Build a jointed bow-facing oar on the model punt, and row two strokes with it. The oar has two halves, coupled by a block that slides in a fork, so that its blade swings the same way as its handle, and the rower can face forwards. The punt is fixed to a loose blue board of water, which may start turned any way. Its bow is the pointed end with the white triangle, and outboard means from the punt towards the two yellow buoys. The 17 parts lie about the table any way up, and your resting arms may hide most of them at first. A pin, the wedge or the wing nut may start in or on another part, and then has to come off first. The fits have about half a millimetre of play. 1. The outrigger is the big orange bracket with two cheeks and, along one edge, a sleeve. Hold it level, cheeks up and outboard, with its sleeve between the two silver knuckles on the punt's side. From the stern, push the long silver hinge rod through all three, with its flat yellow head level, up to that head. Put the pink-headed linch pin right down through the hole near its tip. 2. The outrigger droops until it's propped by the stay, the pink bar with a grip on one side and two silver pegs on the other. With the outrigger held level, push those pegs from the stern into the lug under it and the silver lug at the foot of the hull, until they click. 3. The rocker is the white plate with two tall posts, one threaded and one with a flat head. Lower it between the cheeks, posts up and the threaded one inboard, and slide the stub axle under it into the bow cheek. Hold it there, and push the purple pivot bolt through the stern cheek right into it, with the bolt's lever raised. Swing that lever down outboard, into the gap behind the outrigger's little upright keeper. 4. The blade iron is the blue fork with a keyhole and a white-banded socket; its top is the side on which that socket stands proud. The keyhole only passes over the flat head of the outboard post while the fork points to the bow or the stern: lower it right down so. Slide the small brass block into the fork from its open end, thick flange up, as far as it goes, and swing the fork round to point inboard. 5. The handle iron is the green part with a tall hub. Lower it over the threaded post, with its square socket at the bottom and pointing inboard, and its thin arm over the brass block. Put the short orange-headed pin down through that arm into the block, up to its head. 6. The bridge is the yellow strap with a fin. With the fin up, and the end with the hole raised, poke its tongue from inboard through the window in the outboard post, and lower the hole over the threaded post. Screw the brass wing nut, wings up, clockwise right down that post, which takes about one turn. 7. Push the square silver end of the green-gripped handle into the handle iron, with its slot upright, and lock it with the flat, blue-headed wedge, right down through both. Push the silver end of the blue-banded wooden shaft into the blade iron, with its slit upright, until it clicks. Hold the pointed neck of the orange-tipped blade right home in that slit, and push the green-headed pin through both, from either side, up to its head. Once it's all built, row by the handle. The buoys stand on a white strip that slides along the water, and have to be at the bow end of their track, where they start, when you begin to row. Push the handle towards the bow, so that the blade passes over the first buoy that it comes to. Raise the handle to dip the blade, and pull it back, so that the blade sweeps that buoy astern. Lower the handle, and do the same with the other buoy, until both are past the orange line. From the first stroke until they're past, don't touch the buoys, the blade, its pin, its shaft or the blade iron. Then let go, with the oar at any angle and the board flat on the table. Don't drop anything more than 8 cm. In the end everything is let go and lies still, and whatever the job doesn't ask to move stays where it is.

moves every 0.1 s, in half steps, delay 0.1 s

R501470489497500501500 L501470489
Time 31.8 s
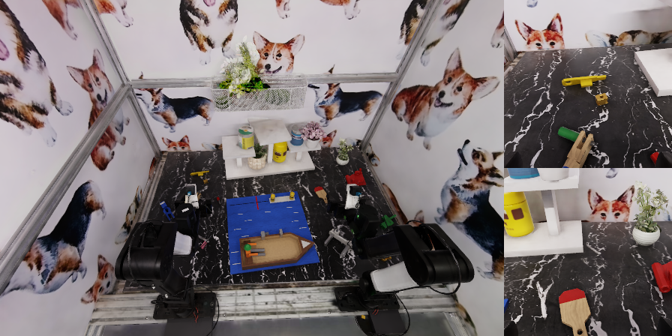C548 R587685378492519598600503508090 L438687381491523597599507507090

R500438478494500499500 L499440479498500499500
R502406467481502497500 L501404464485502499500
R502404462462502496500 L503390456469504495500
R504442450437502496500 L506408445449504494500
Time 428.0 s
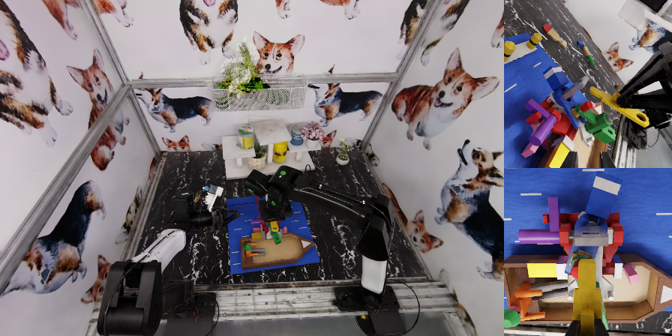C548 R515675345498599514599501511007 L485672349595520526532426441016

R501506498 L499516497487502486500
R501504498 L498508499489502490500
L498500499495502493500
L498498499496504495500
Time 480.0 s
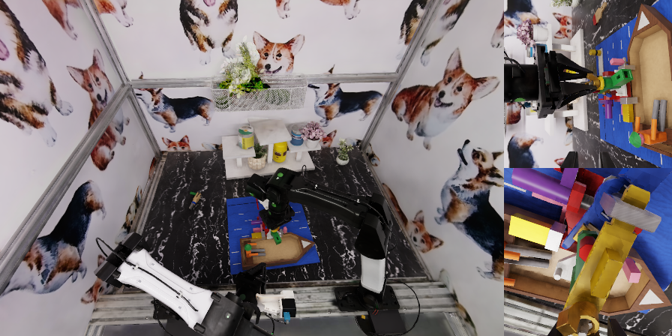C548 R517680340501600500593499536026 L505659299544538581501590457016

R488502501499600506500
R489502499499600506500
R491502500499600506500
R491502500500600504500
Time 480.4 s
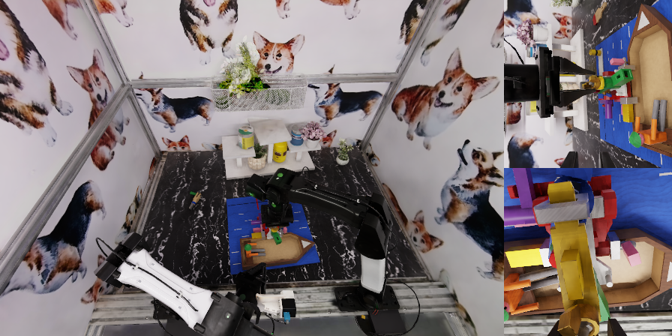C548 R517680340501600501599499490026 L505659299544538581501590457016

R491500500500600504500
R491500500500600504500
R491500500500600504500
R491500500500600504500
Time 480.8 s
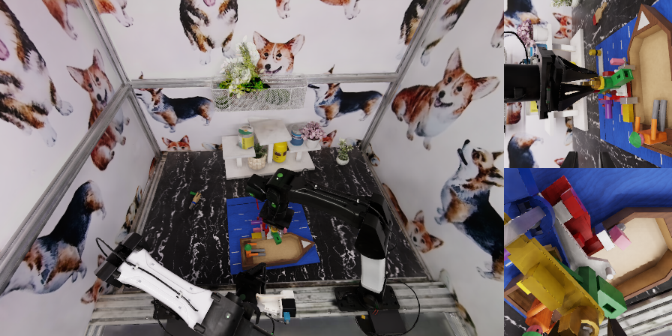C548 R517680339501600501584500446026 L505659299544538581501590457016

R491500500500598504500
R491500500498572504500
R491500500498546504500
R491500500498524504500
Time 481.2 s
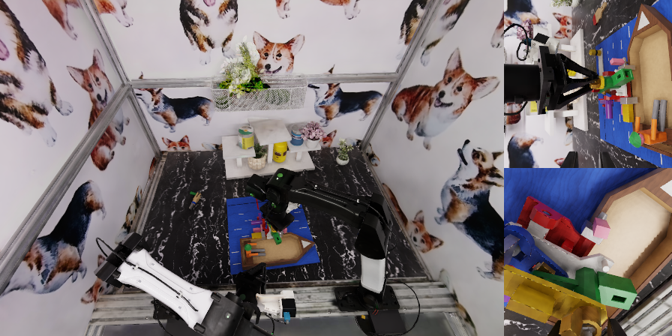C548 R517680339501600502558500419026 L505659299544538581501590457016

R491500500498514504500
R492500498498508504500
R492500498
R492500498
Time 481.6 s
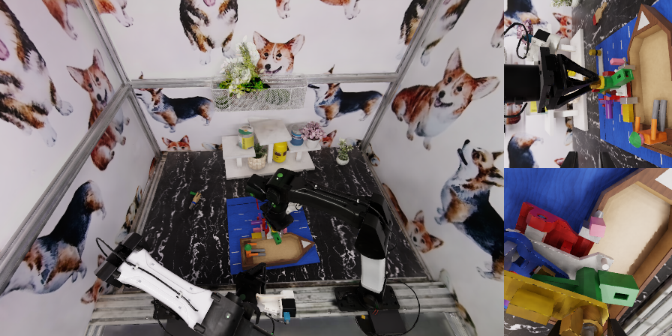C548 R517680339501600502554501416026 L505659299544538581501590457016

R494500499
R495500497
R494500499
R496500498
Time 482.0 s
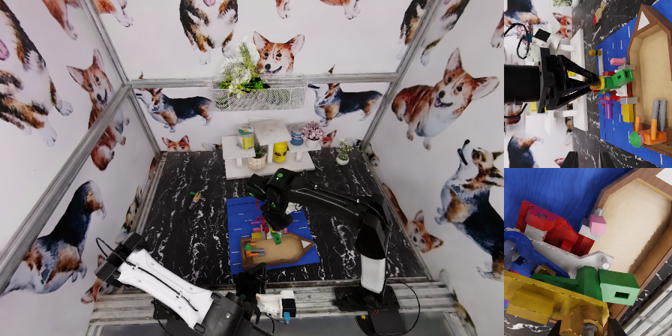C548 R517680339500600501553501415026 L505659299544538581501590457016

hold
hold
hold
hold
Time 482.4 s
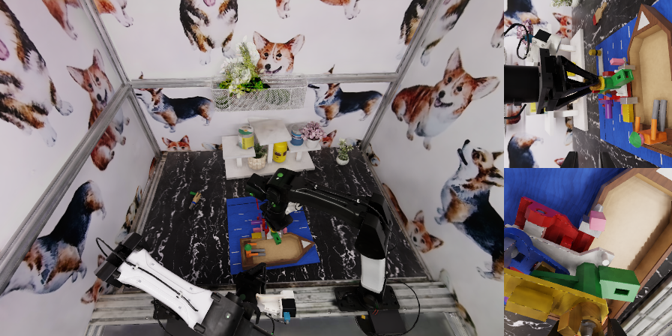C548 R516680339499600501553501415026 L505659299544538581501590457016

R502500501500506500500
R503500499500512500500
R502500501500512500500
R502502501500508500500
R502500501
R503500499
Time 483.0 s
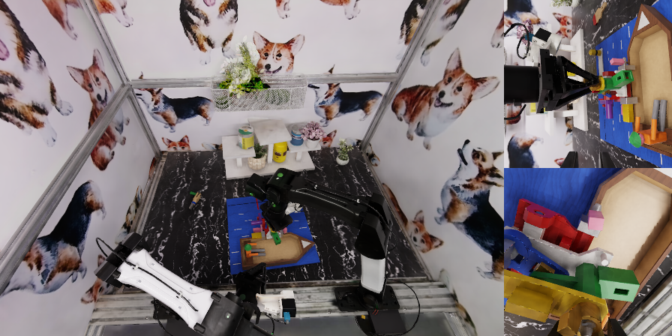C548 R516680339499600501550501413026 L505659299544538581501590457016

R504500500
hold
hold
hold
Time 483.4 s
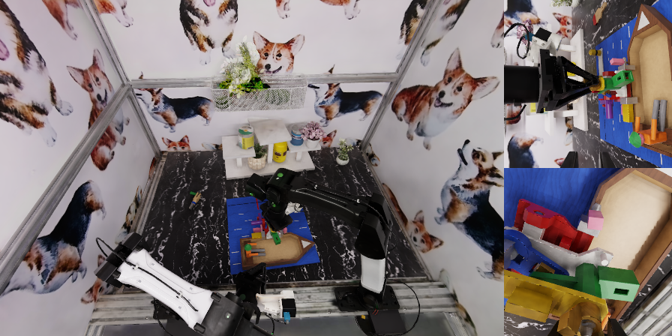C548 R516680339499600501549501413026 L505659299544538581501590457016

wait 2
R500500500500484500500
R495502502500468500500
R495502502500438500500
R495500502501416498500
R495486502500430500506
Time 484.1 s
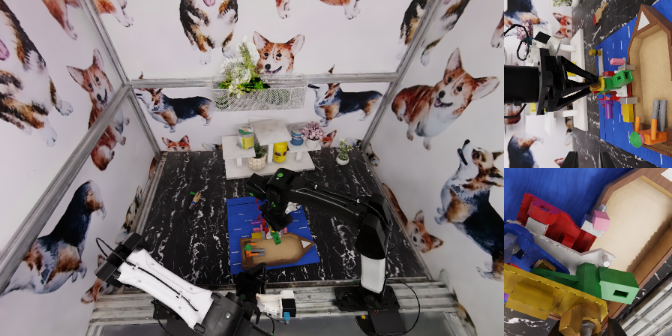C548 R516680339499600501565501424026 L505659299544538581501590457016

R496472503500452500506
R496460503500472500500
R500458500499484497500
R512452502499488497500
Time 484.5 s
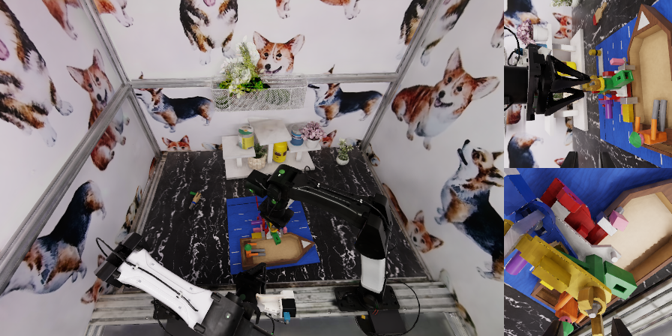C548 R515674340496600502576505436031 L505659299544538581501590457016

R527448505499492497500
R553466514498492495505
R575480521495494493505
R577488522495494493500
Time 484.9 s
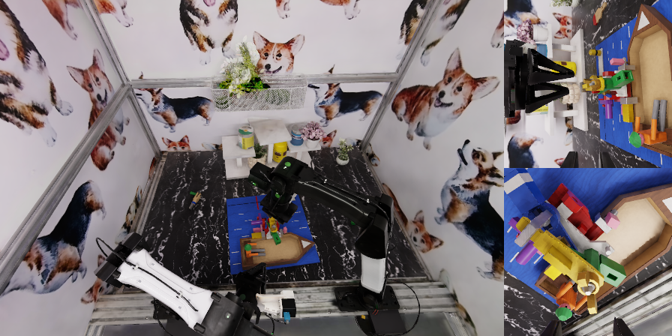C548 R520669342497600502577503436035 L505659299544538581501590457016

R578496518497490496500
R577504518499486497500
R579510521500484500500
R575510533503484504500
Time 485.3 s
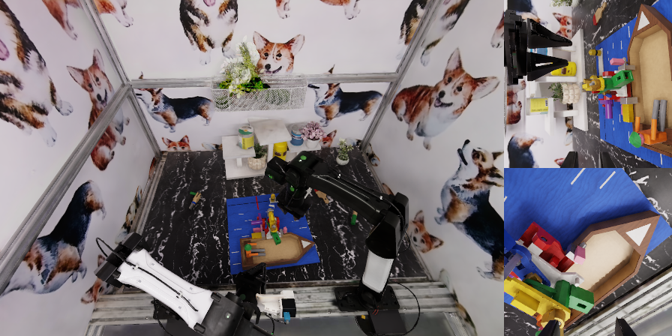C548 R534670345501600498577498436035 L505659299544538581501590457016

R574512536504484505500
R569512536506482505500
R567514535506482505500
R568514538506480505500
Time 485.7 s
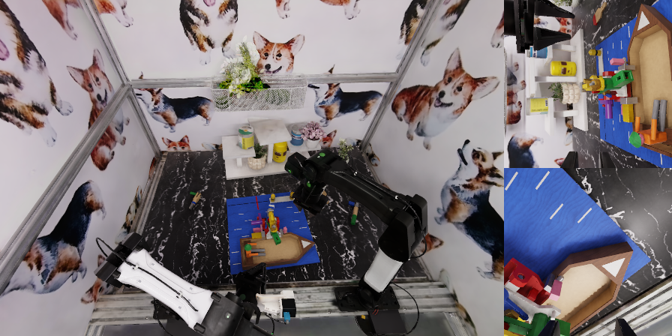C548 R548673349501600498578498437035 L505659299544538581501590457016

R566516537507480504500
R568520538507480504500
R568522538507480504500
R568522538507480504500
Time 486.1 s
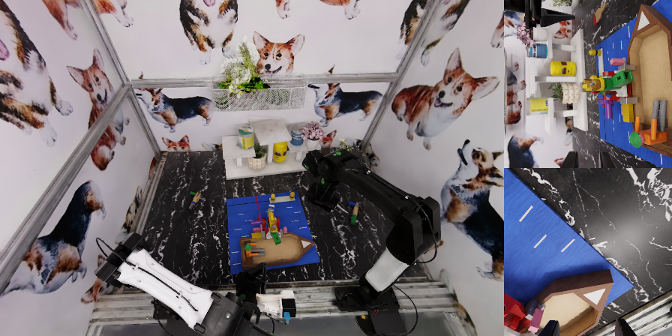C548 R561677354500600497580498440035 L505659299544538581501590457016

R567524540508480502500
R567528540508480502500
R567528540508480502500
R569530541508480502500
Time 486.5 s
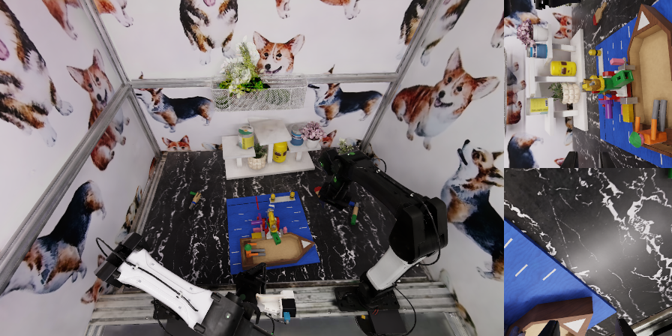C548 R573682358500600497581499442035 L505659299544538581501590457016

R568534542509480500500
R566538542509480500500
R568542542507482499500
R570546543505482498500
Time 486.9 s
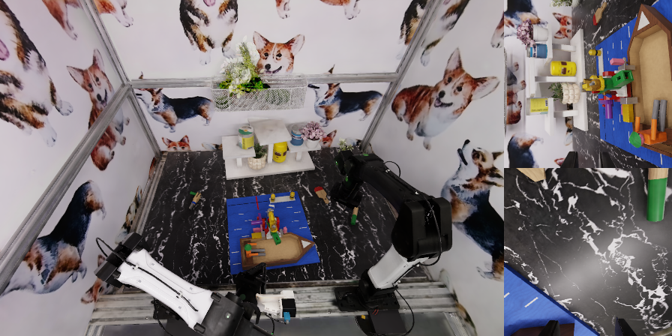C548 R585687362499600500583501444035 L505659299544538581501590457016

R570550543504482497500
R573552543502480496500
R573552543502480496500
R569548541504482497500
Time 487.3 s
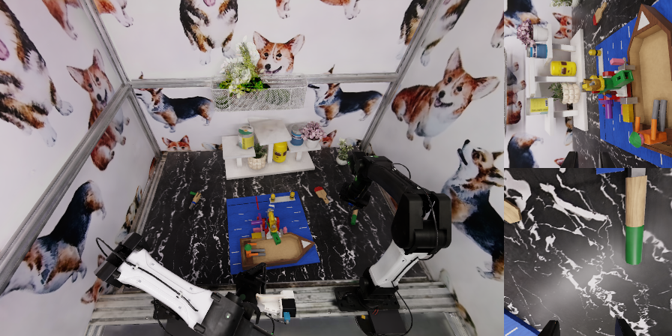C548 R596693367499600500585501447035 L505659299544538581501590457016

R550538533504484497500
R543532529504484497500
R538530527502486496500
R536530526501486498500
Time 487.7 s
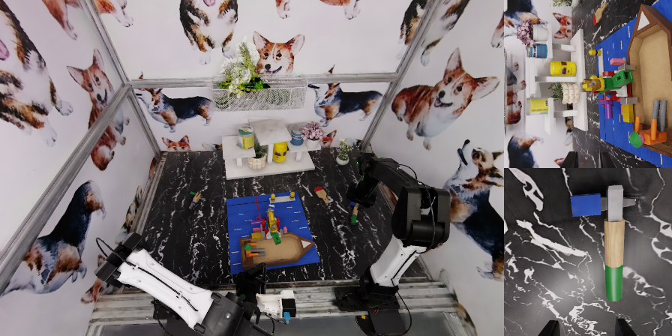C548 R603698370499600501587501450036 L505659299544538581501590457016

R537528524501490498500
R530520525502490496500
R525516525504490497500
R523512525504490497500
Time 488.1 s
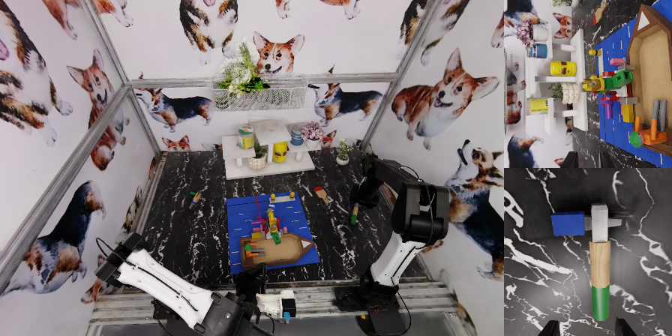C548 R607701370499600500587501451036 L505659299544538581501590457016

R525512526504492497500
R525512526504492497500
R525512526504492497500
R519510524504492497500
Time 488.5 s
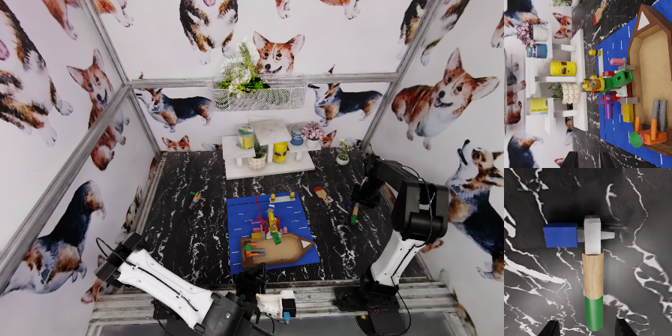C548 R610703371499600500588501452036 L505659299544538581501590457016

R513506523504494497500
R509504521504494497500
R509504521504494497500
R509504521504494497500
R509504521504494497500
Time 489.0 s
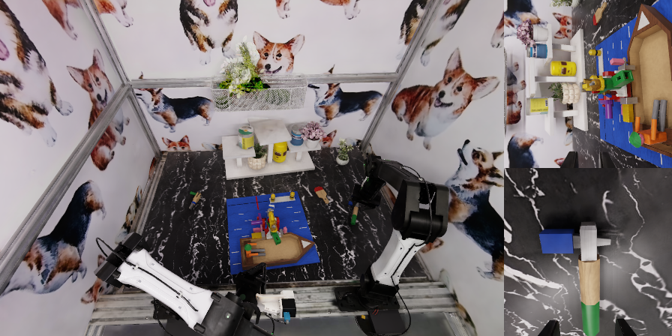C548 R610703372499600500588501453036 L505659299544538581501590457016

R508504515
R505504507
R504502502
hold
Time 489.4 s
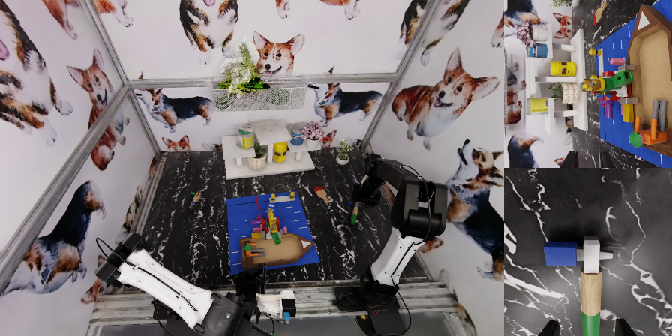C548 R611703374500600502589501455036 L505659299544538581501590457016

hold
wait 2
R500518500
R501532498498502504500
R501540498
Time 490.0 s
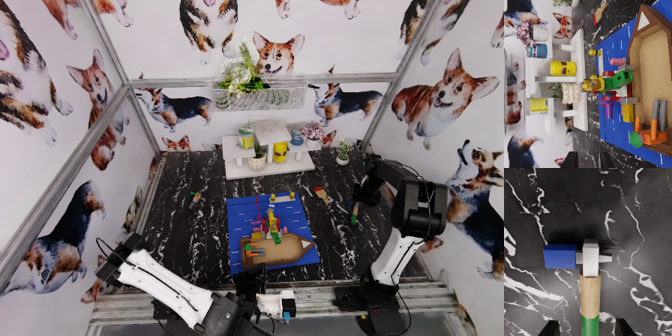C548 R612704375500600502589501455036 L505659299544538581501590457016

R499542493
R496538491
R493532492
R493526492
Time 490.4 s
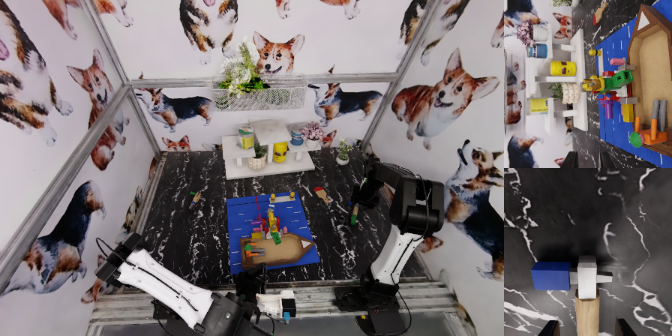C548 R612709375500600502589501454036 L505659299544538581501590457016

R493524492
R493526492
R492528489
R492528489
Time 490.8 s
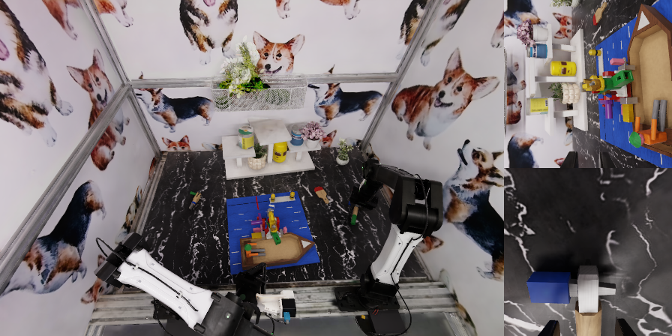C548 R613712375500600502589501454036 L505659299544538581501590457016

R492522489
R492514489
R492510489
R493510487
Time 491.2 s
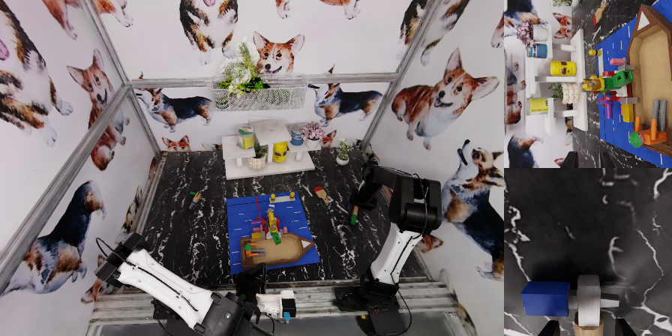C548 R613713376500600502589501454036 L505659299544538581501590457016

R491510486
R491510486
R493508487
R495504493
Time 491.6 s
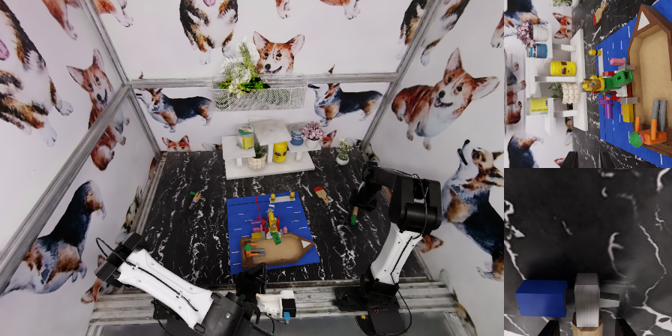C548 R612714374500600501589501454036 L505659299544538581501590457016

R496500498
hold
hold
hold
R500498500500500500464
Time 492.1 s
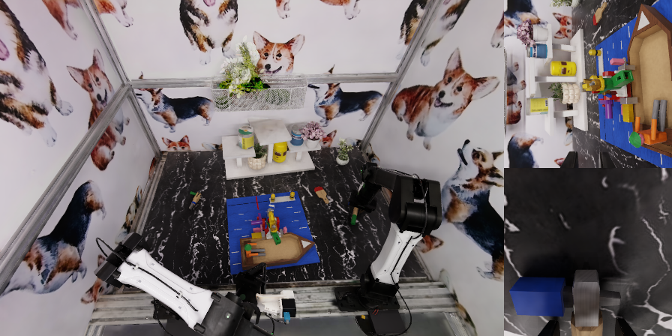C548 R612715374499600501589501454036 L505659299544538581501590457016

R500498500500500500464
R500498500500500500484
R500498500500500500484
R500498500500500500484
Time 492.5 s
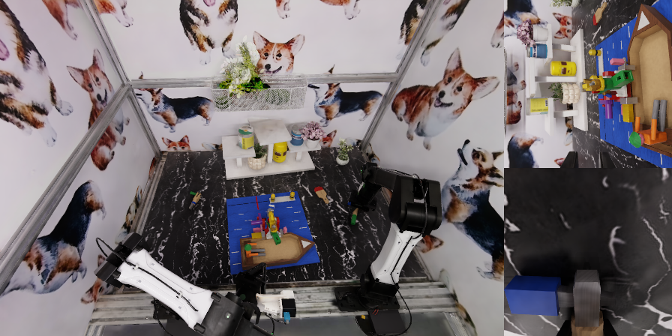C548 R612715374499600501589501454016 L505659299544538581501590457016

hold
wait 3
R500482500 L489488478485502503516
R500464500 L477478454471502508516
R488440496503498506490 L487462468461510505509
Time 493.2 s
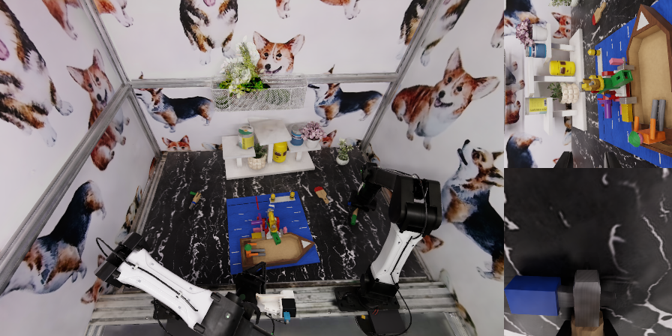C548 R612714373499600499589500454016 L505656296545542579501588453032

R477418497511498510490 L496464495459514505500
R456410486514498516490 L507480531471520503500
R440412477515498519490 L525486538479528496500
R430424470514500521490 L544494532487536491500
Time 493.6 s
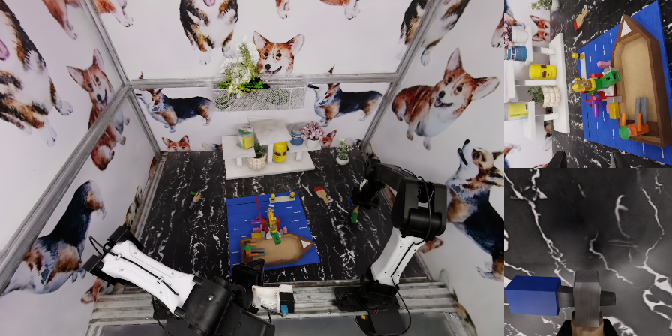C548 R608704372493600504589508455016 L504651300549553569500579439032

R418440459509498523490 L554502526498540490500
R412448456505500525490 L562498519506542485500
R415448460505500525490 L564490516508544480500
R417448461505502525490 L561482516513540475500
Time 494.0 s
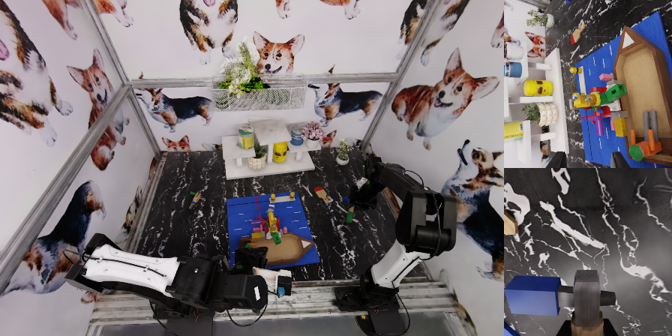C548 R597696366483598508589519458016 L508654307558553562494579439032

R416448458504502527490 L560474515517538473500
R416448458504502527490 L559472513522536471500
R414448457501500528490 L555470511525534470500
R414448457501500528490 L553466512526532471500
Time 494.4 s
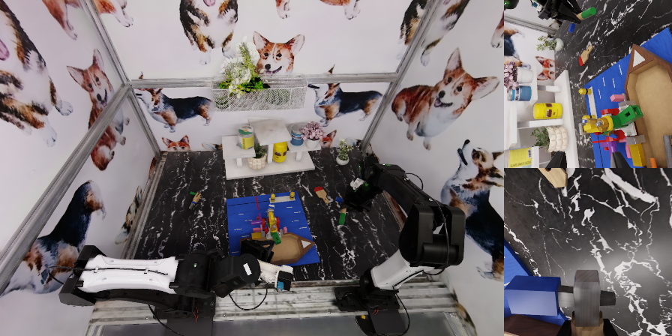C548 R585688361472595510587530460016 L513656312569544558492584447032

R415448455499500529490 L550460513527530469500
R418448455497500528490 L546456511527526469500
R417448456496500529490 L541456508529524470500
R417448456494500529490 L537458506529522470500
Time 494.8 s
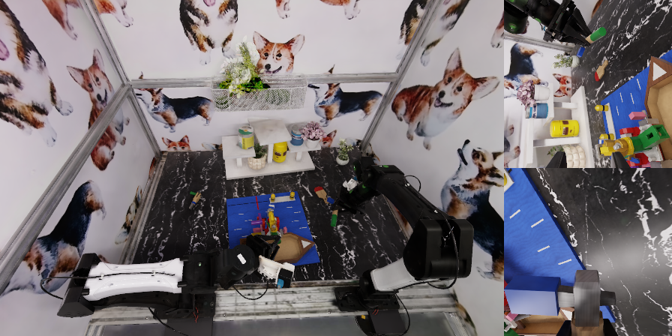C548 R573682355460591508584540462016 L518655316576532556494590457032

R417446456494498529490 L542462515522518475500
R417444456494498529490 L545466521515514481500
R418440459494498529490 L549468523509512482500
R417436461494498529490 L547468518507512483500
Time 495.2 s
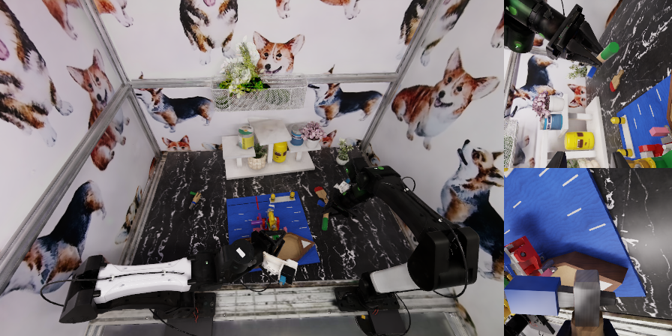C548 R561676348450587503580547463016 L522656320579526556495593464032

R417434464494498529490 L544462514507512483500
R417432465494498529490 L544454512506510480500
R421434465494498529490 L536450505506510480500
R428436469492498528490 L525450500506508480500
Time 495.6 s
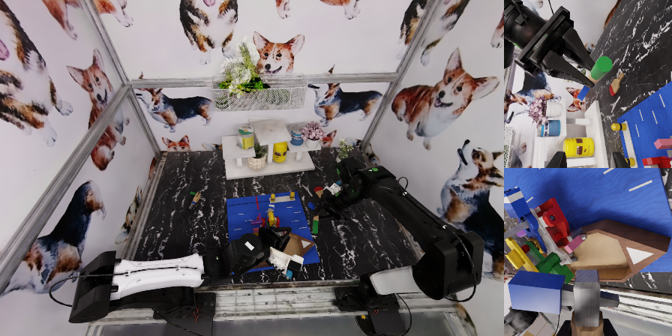C548 R549670342441581496576554464016 L527657323580526555495593464032

R439442475494498524490 L515454497505508482500
R447448481495498522490 L513456498504506484500
R458456485497498519490 L513458498505506487500
R464460488499500515490 L513460498505506487500
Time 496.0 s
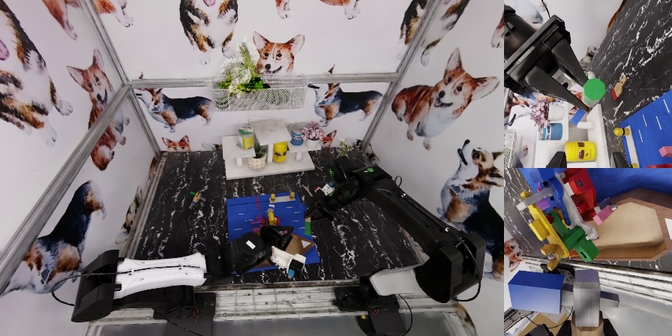C548 R541665338435576491573558462016 L528656323581524554496593465032

R467462490500500513490 L510464498505506487500
R471464491502498514490 L505480498502504492500
R471464494502498514490 L503490499
R472464497502498513490
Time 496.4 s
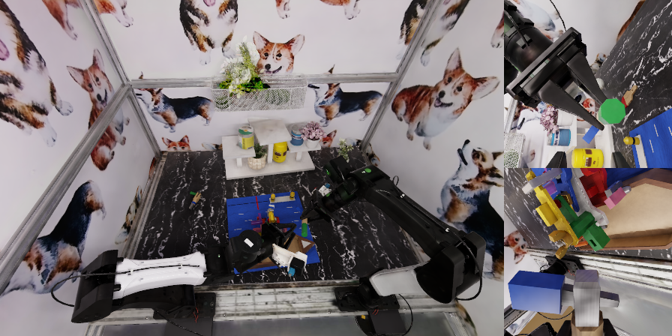C548 R539663336433574488571558461016 L529652323583518552500594466032

R472464497504498513490
R472468497502498513490
R479474498503498511490
R481474501503500511490
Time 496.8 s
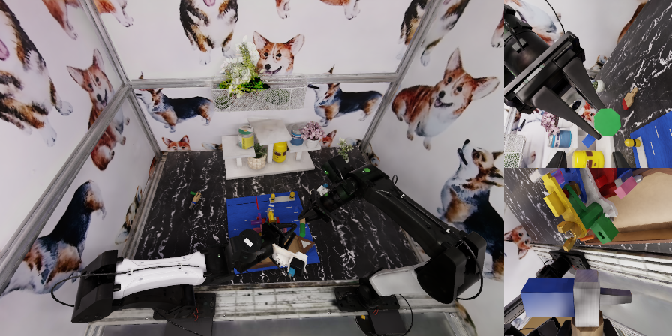C548 R536661335432572487571559461016 L529651323583518552501594466032

R485476503506500510490
R486476506506500510490
R486478506506498510490
R487478504507498508490
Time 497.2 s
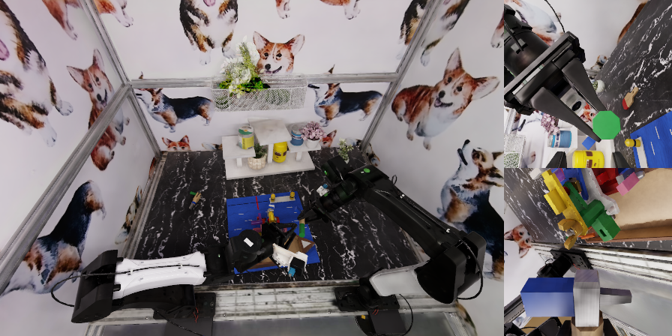C548 R536661335432572487570559460016 L529651323583518552501594466032

R489480503507498508490
R492486503504500505490
R497492501
R500494500
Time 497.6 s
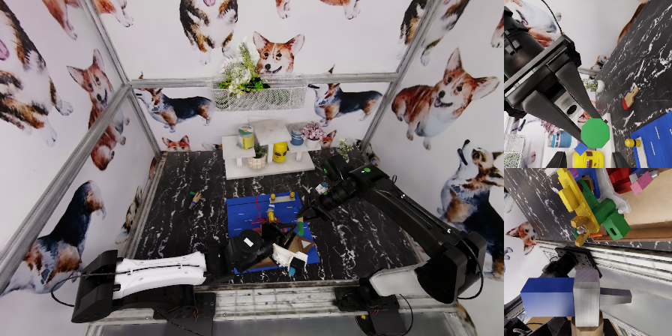C548 R534659336430570488568562462016 L529651323583518552501594466032

R500496500
hold
hold
hold
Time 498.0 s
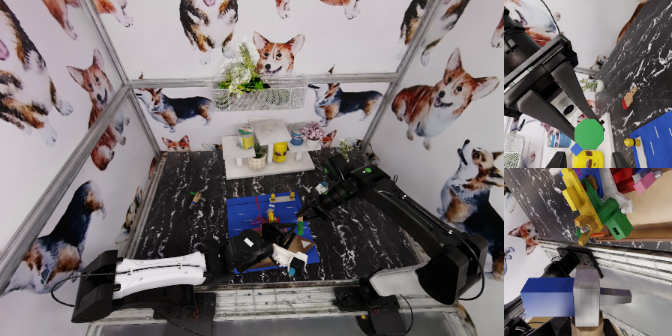C548 R534658336429570488568563462016 L529652323583519552500594466032

hold
L508502506
L516504513
L520506513
L524508510
L523502508
L521498507
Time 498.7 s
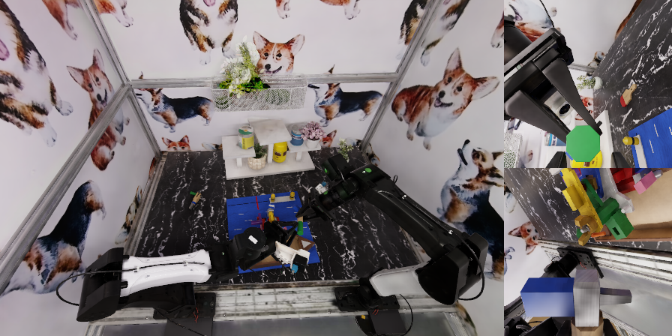C548 R534658336429570488568563462016 L531654325582521553499594465032

L521496507500504496500
L522496505500504496500
L524498506
L519498503
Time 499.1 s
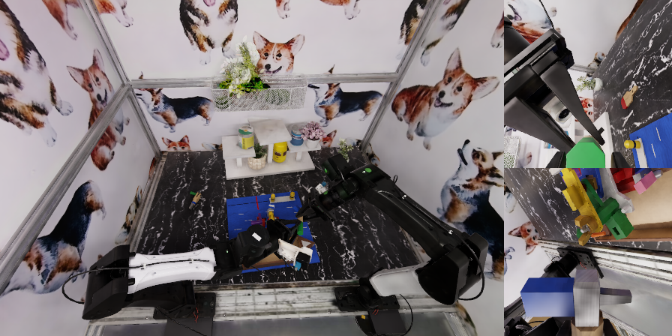C548 R534658336429570488568563462016 L534653327582520553499594465032

L513498500
L508498497502504496468
L508498497502504496468
L507498499502504496485
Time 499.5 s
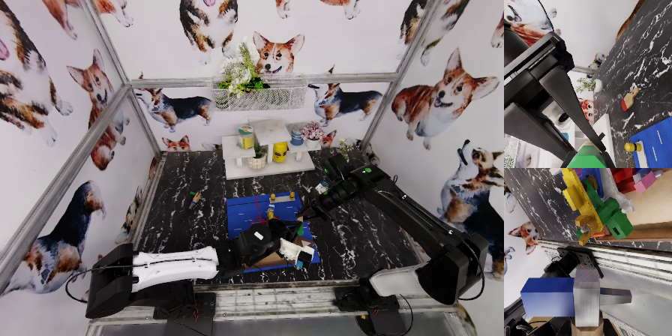C548 R534658336429570489568563462016 L534653327582520553500594465016

L508498497502502496485
L508500497499502497485
L506500497
L504500497
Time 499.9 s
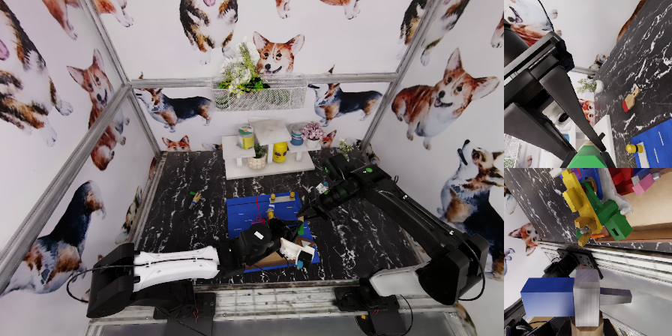C548 R535658336430570489568563462016 L535653327583519553500594466017

L504500497
L504498497
L504498497
L504498497
L504498497
L504498497
L504498497
L504498497
R497500496 L502498496
R496500498 L502498496
R496500498 L502498496
R496500498499498502514 L502498496
R496500498499498502513 L502498496
R496500498499498502511
hold
